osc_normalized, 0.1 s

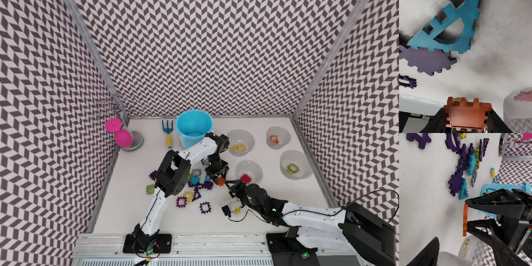R 213 -57 87, 63 58 -51, 37 36 86, 63. L 263 -20 61, -39 -24 -89, 64 -77 -7, 48. Camera -103 74 892, 63 1 -78, 0 -100 -1

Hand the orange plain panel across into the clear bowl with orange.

[0.031, 0.024, -0.050, -0.017, 0.011, -0.002, -0.37, 0.000, 0.000, 0.000, 0.004, 0.001, 0.002, 0.31]
